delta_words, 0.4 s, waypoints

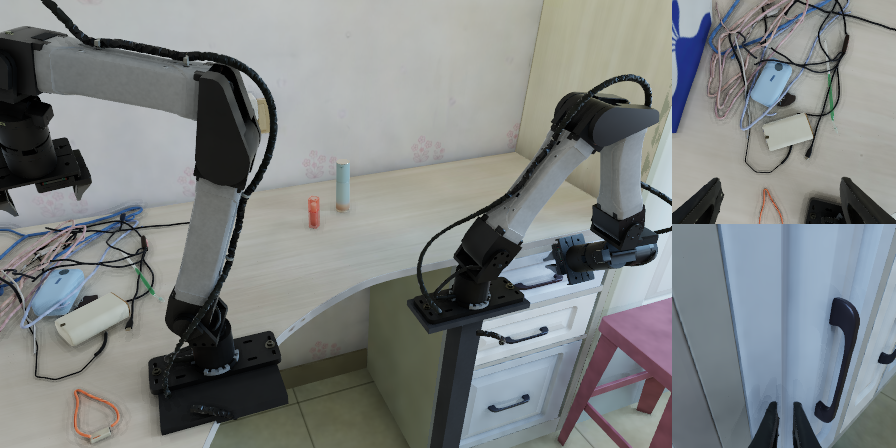R 485 657 953, -26 62 74, 21 79 -58, 12. L -424 342 657, -26 87 41, 83 -1 55, 81. Camera 605, 0 50 86, 100 0 0

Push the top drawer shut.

R right 24 up 22 near 76 tipnear 6 tipright 1 open 28 L right 0 open 1
